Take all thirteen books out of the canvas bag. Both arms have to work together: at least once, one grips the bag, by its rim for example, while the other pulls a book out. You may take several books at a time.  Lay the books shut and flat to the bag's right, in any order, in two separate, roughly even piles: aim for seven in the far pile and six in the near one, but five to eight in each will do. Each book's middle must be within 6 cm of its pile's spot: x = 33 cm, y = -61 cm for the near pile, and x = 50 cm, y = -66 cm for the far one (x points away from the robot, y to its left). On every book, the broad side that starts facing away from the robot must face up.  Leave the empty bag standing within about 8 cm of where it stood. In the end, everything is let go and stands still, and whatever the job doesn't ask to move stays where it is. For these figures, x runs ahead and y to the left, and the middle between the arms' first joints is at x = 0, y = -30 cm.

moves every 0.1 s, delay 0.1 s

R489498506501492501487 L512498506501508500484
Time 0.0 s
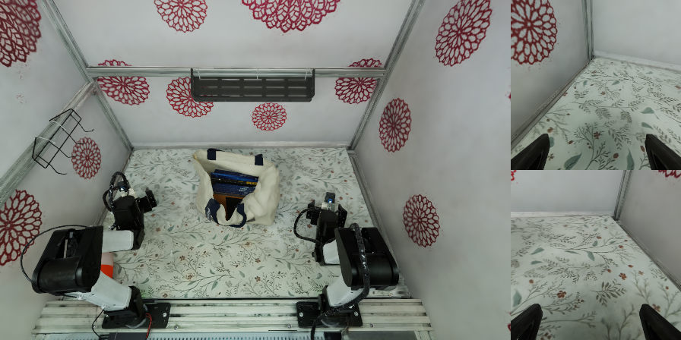C550 R574704372530529591595492471091 L384697379461528587591502540091

R479495512502483502487 L525497513502517500484
R471493518503476503479 L535496518503524500474
R467490523504472503486 L542494522504529500483
R465486527506470503479 L545490525505531500474
R463482529508468503486 L547486527507532500483
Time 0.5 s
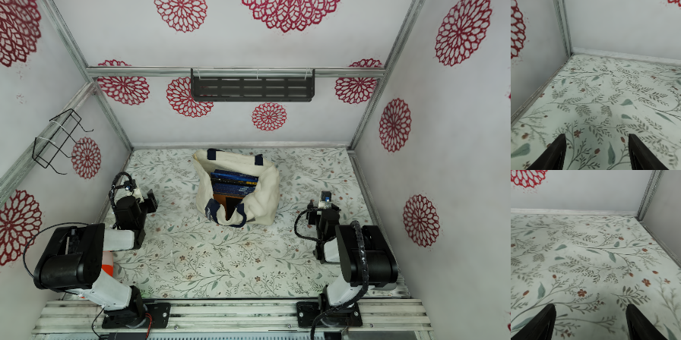C550 R566705377507531595600496494059 L394699383482531593598500519052

R463481528508468504479 L547483527508532501474
R464481527508467504486 L548485526508533501483
R464480526508467504479 L549486524508533500475
R464482524508467504486 L549485523508533500484
R463485522507467504479 L549485520508533500481
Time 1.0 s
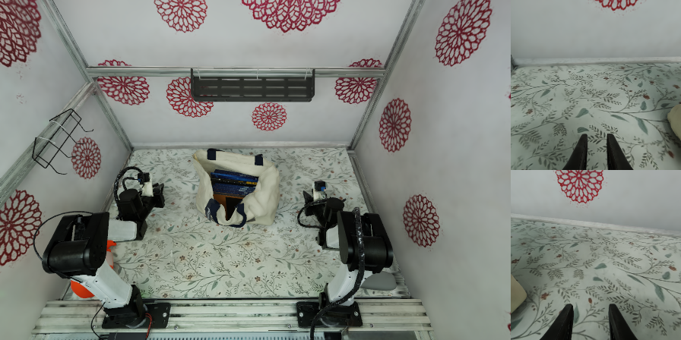C550 R555700388471524593596501529026 L409698392517527595598497483011

R464487519506467504486 L549486518508533500489
R464488517505468504481 L548489512508532500500
R464490514504468504488 L546492506507531499500
R464493512503469504500 L544494501506530499500
R463495511502470503500 L543493501506529499500
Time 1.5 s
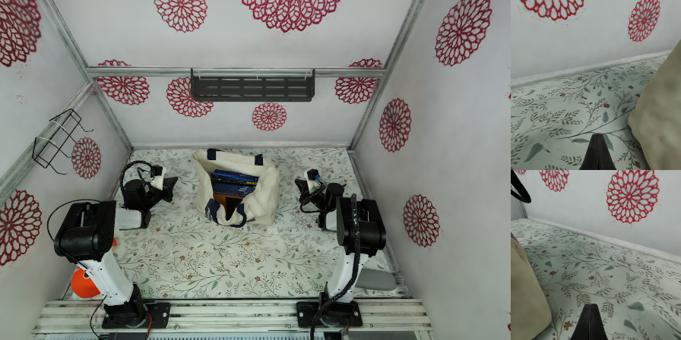C550 R543696397439515578579503562000 L424697398550521584586496450000

R463497508502471503500 L543492499506530499500
R462497506502472503500 L545494497505530499500
R470500501501479502500 L533498495503523499500
R472501499500480502500 L521500494502515500500
R475501500500482501500 L510502495501509500500
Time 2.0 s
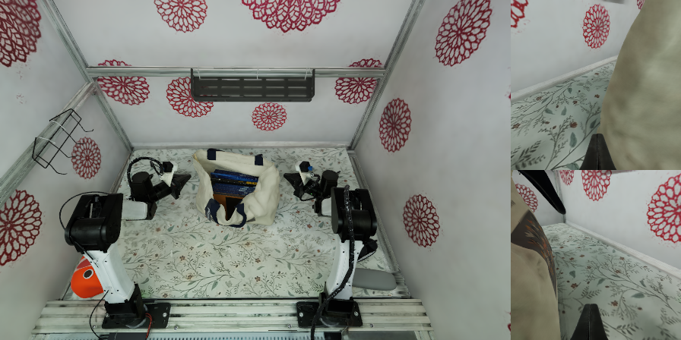C550 R532695401419510558559503581000 L437694398572516568569497427000

R475500503501482501500 L506501497501505500500
R481501501500487501500 L504501499501504500500
R483503498499488501500 L503500500
R485503498499489501500 L502500501
R486502500499489501500
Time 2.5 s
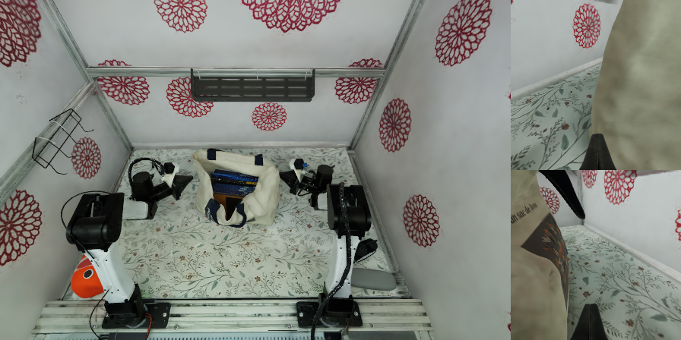C550 R526694402411508545546502589000 L438695397575515564565498424000

R486502500499490501500
R486503500499490501500
R486503500499490501500
R486503500499490501500
R490503499499492501500
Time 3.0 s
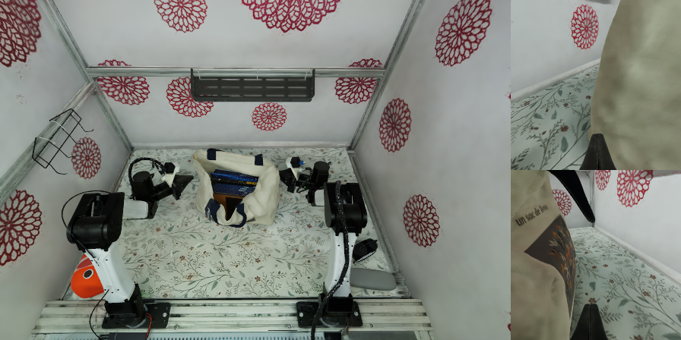C550 R522694403407507536537501593000 L438694397576515564565498424000

R493503499499495500500
R496503499498496500500
R497503500498497500500
R497502500
R497501500
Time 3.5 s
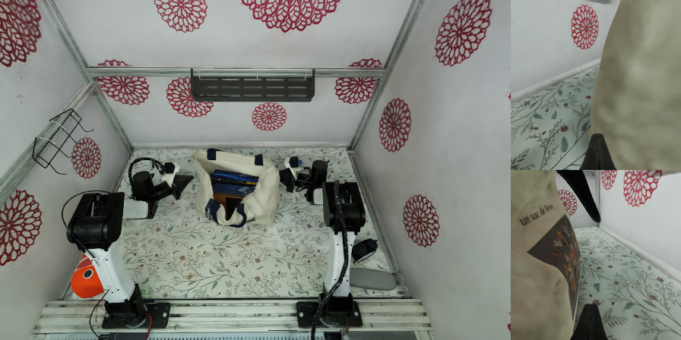C550 R521694402406507533534502594000 L438694397576515564565498424000

R497502500
R497503500
R498503500
hold
hold
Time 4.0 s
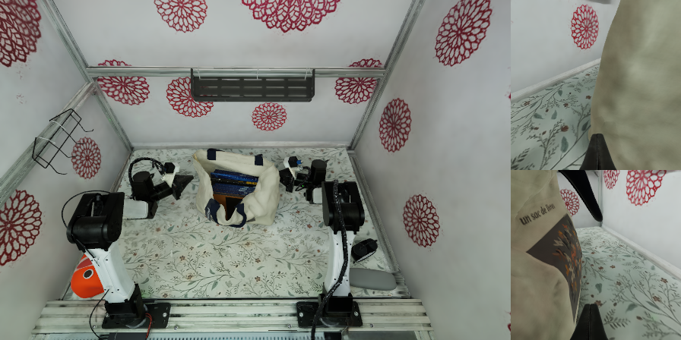C550 R520695402405507531532503595000 L438694397576515564565498424000

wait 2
R500499493 L505500501
R499499486 L511500502
R499499481 L513500502
R499495479 L514500503
R499487481505501500500 L511499504
R500481482507501500500 L510498505
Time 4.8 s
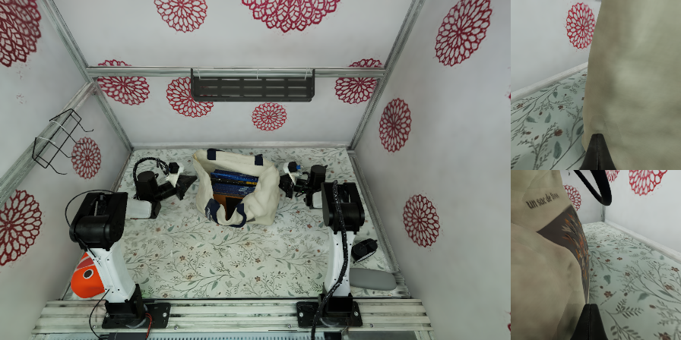C550 R520699397405509531532508594000 L443695398576516563564498423000

R501481481507502500500 L510497505
R502484477506502500500 L512498504
R501485473505501501500 L516497504
R501487472504500501500 L518497503
R499488471503499501500 L520497502
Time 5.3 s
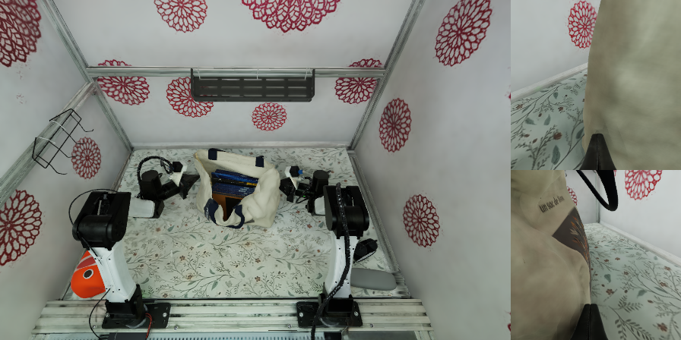C550 R522697392408508538539503592000 L445695400574516565566498425000

R499489470 L522497501
R497490468501498501500 L523497500
R496491467501498501500 L524497498
R495492466501498501500 L525497497501503499500
R494492466500498501500 L525497497501503499500
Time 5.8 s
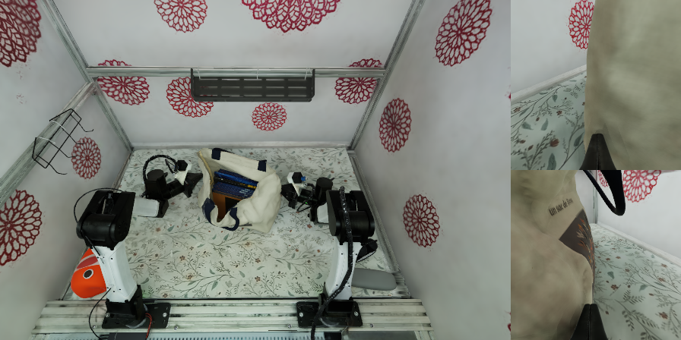C550 R523696385410508543543502590000 L448695401572517567568499427000

R493493467500498501500 L526497497501504499500
R493493468500498502500 L525497496501505498500
R492493472500497502500 L524497495500505498500
R492494475500497502500 L522498494500505498500
R491494476500496501500 L522497493500505498500
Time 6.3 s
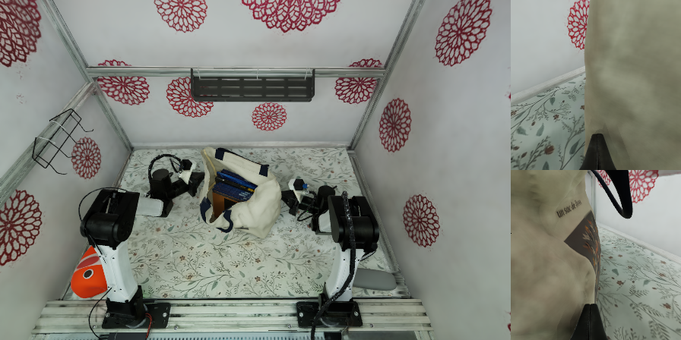C550 R524695378412508547547501588000 L452695402571517568569499428000

R491495475500496501500 L522497493501506498500
R491495477499496501500 L520498493501506499500
R490496477499496501500 L520498493501506499500
R490496477499496501500 L521497492500506499500
R490496478499495501500 L519498492500506498500
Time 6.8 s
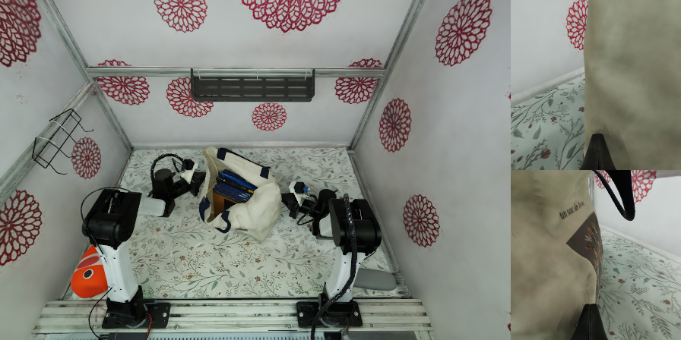C550 R524695376413508549549501587000 L454695403571517568569499428000

R490496481499495501500 L518498492500506498500
R489497483499494501500 L517498492500506498500
R489497483499494501500 L517498492500506498500
R489497483499494501500 L517498492500506499500
R490497483499494501500 L517498492500506499500
R490497485499494501500 L516498492500506499500
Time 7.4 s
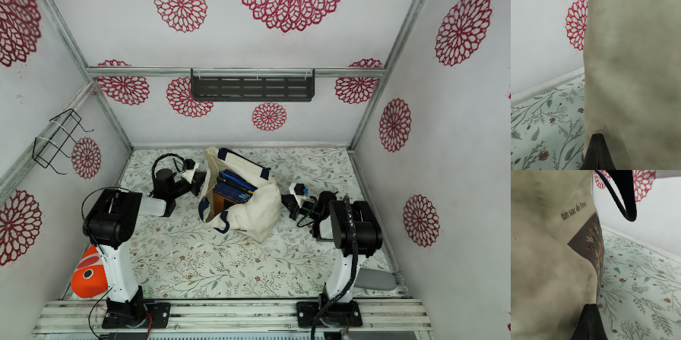C550 R524694373413508549550501587000 L455695403571517568569499428000

R491498489499495501500 L514499492500506499500
R493499492499495501500 L512499492500506499500
R493499493500496501500 L511499492501505499500
R494499494500496501500 L511499492501505499500
R494499494500496501500 L511499492501505499500
